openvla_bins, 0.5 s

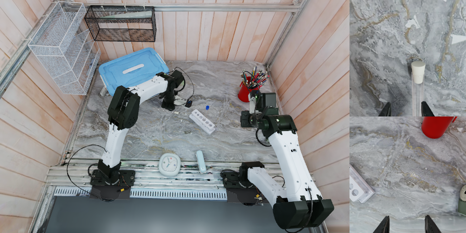R 316 5 802, 3 -8 100, 100 2 -3, 39. L -18 -51 1015, 9 43 90, -23 89 -40, 32. Camera 880, -1 -52 -86

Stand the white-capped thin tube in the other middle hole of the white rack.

128 128 128 128 128 128 108 128 134 136 121 124 131 91
